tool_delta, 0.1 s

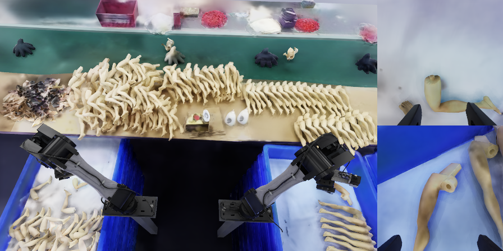R 636 982 303, 61 75 -23, -45 9 -89, 80. L -548 1067 374, -8 100 4, 93 6 35, 47. Camera 951, 1 85 52, 100 -1 0

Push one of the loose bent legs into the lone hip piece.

R497500501500499499499 L499499501499499499499
